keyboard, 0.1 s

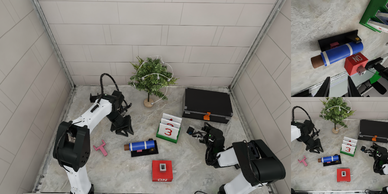R 345 839 497, 7 36 93, -23 91 -34, 36. L -72 787 421, 46 87 -16, 89 -46 7, 30. Camera 922, 1 76 65, 100 -1 0

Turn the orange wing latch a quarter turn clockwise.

R> d5 f11 w5 e1 l2
